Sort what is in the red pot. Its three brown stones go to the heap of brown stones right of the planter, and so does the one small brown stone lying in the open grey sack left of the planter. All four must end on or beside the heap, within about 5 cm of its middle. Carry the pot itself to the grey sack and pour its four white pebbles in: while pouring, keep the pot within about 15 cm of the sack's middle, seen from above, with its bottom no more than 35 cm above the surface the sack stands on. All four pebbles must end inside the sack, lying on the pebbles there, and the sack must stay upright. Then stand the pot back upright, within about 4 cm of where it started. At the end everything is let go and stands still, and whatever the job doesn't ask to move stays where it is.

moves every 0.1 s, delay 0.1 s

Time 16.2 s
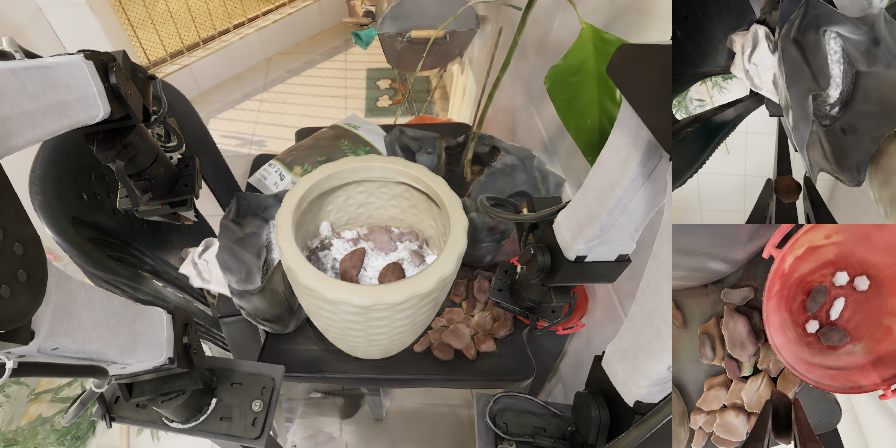C551 R557661333500596529590512458013 L432610346498598521598497520019

R463511495501492511490 L465491476498483502490
R465514492499493511490 L466488479500484502490
R473518490497494508490 L465484482501485503490
R480520491497496506490 L464482483502485503490
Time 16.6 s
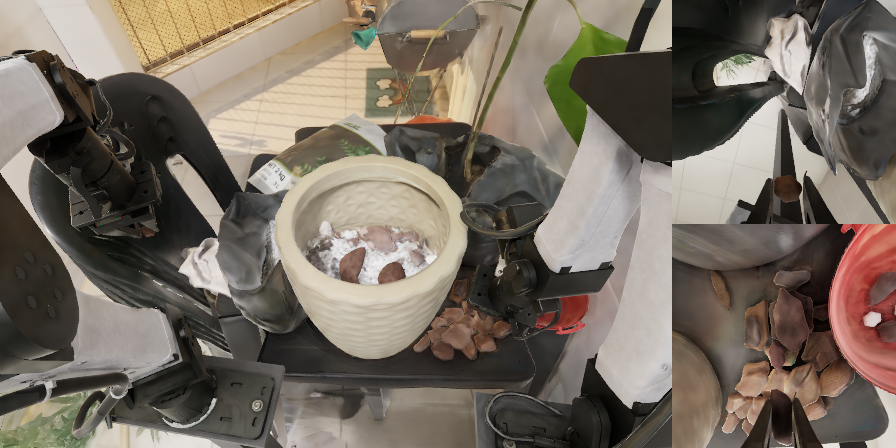C551 R547663334489594532591523466013 L421606338493598519592498540019

R485521493497497505490 L464482484501486503490
R490519493497498503490 L465482483501486503490
R493516494497498502490 L465482483501486503490
R495514497 L465483482501486503490
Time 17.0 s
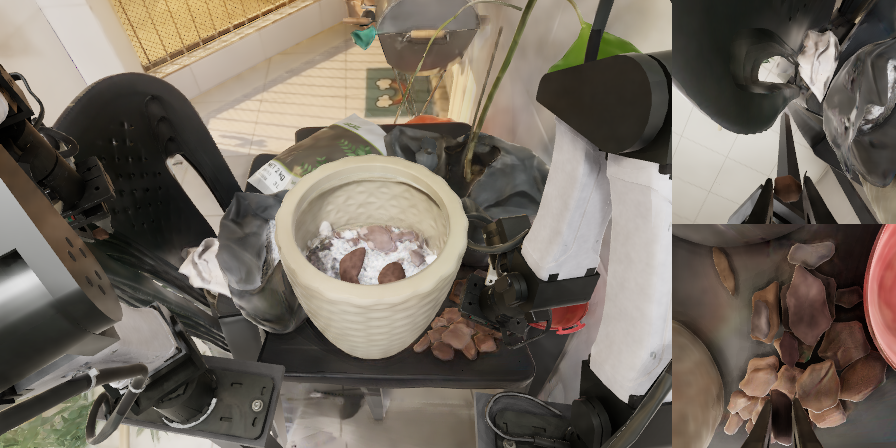C551 R545667332486594531591525467013 L411600333488597520584499555019

R495511498 L465482482501486502490
R496509499 L465483482501486502490
R496508501 L466484483501486501490
R496507501500498501515 L478493490500492499490
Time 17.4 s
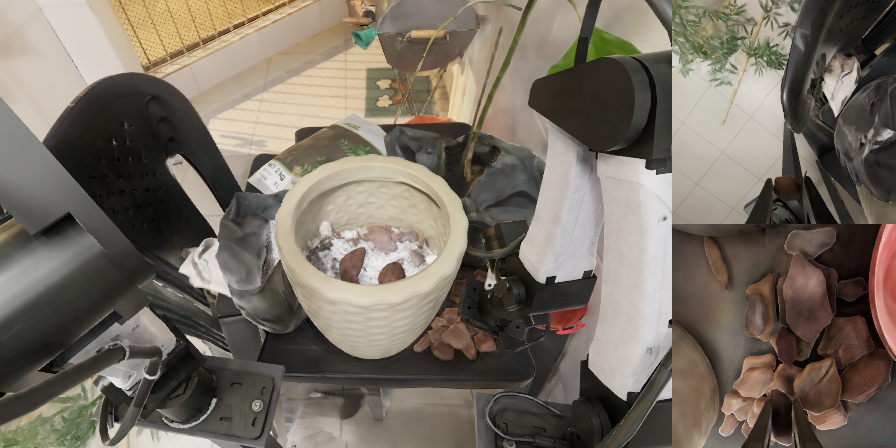C551 R545669332485594530591525467013 L398591326479596520570501571019

R496507501499498501515 L489500496499497498490
R496506501499499501512 L497505500
R496506500 L498505500
R497505501 L498505500
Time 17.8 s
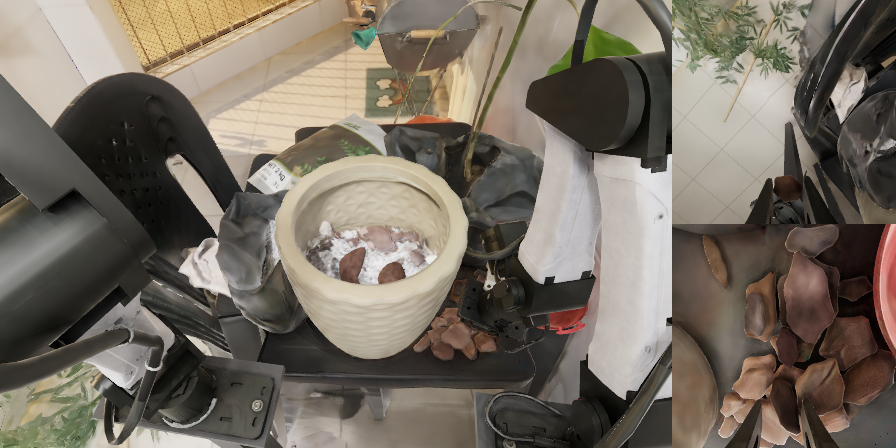C551 R544669331485594530591525467026 L395590325478596519568501574019

R497503502 L498505500
R497497506502499501500 L499504501
R497492509504499501500 L499502501
R498488508504500501500
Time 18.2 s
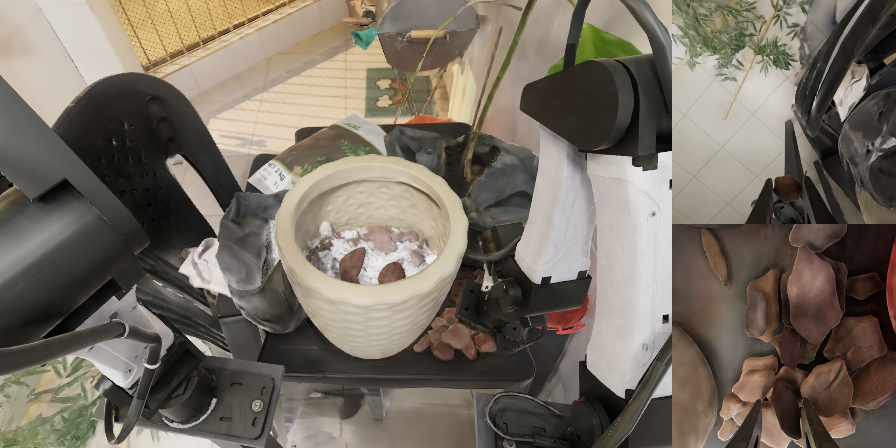C551 R544670332484594529591526467026 L395591325480596518568501573019

R498483507504500500500
R501476503501500500500
R505473496498500499500
R520474496497502497526
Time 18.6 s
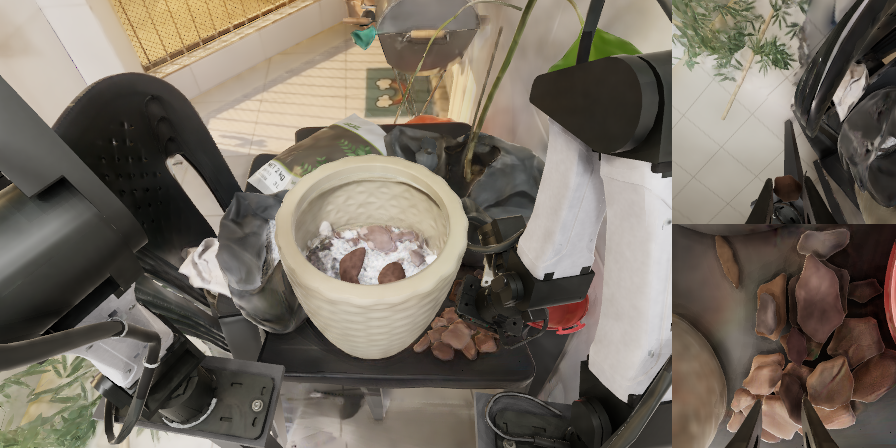C551 R543667332484594528591526468026 L395591325480596518568500573019

R533477498497503495526
R540481499497503493513
R542483507498501492500
R545485514498500491500
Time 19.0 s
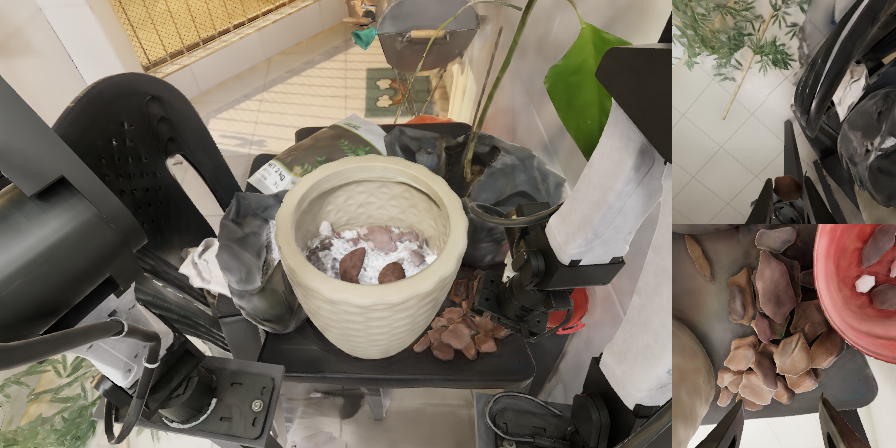C551 R552661328488597519590519461052 L395591325480596518568500573019

R546487516498500491500
R544490518498499491500
R539494517498498491500
R534498515498498492500
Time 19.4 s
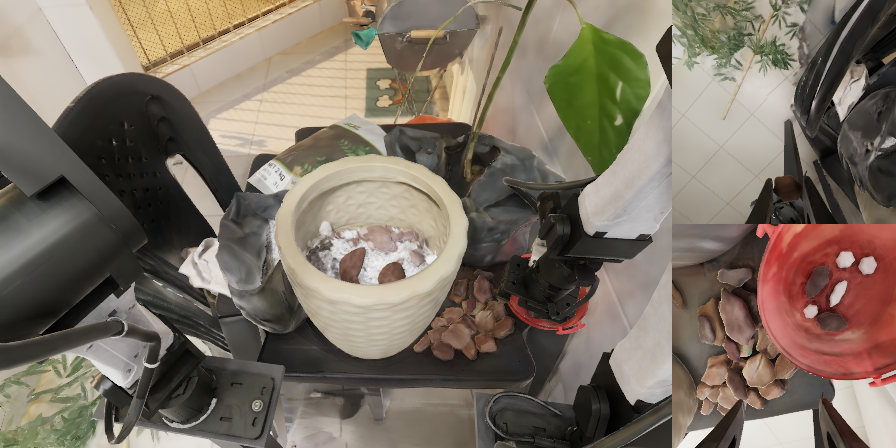C551 R564658333493599516590513458052 L395591325480596518568500573019

R527502507496498493500
R521506501496499495500
R517508500498499496500
R515509500498500497500
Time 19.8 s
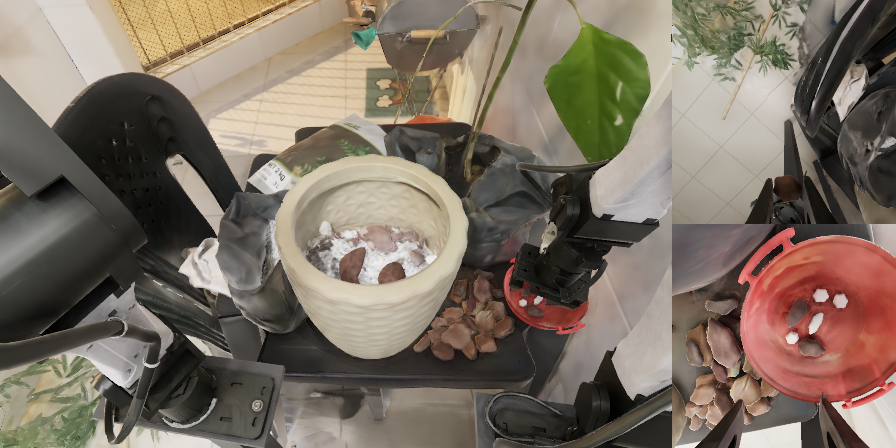C551 R569660336496599513591509459052 L395591325480596518568500573019

R515508501499500497500
R515507503500500497500
R514506503500500497500
R513507503500500497500
